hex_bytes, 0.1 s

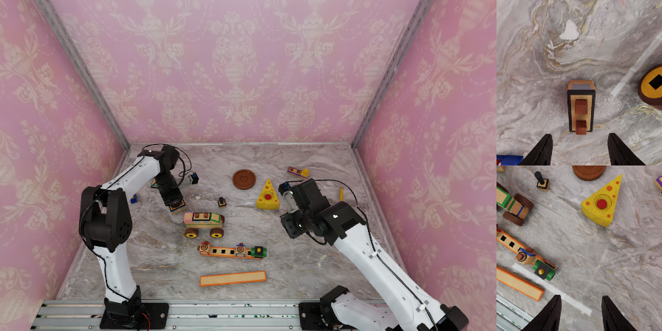R 121 672 339, -24 87 43, 87 0 49, 42. L -301 800 495, -1 100 1, 50 1 -87, 55. Camera 872, -1 77 64, 100 1 0

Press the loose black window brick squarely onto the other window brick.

8008008008008008008A38007FF81A800800800672
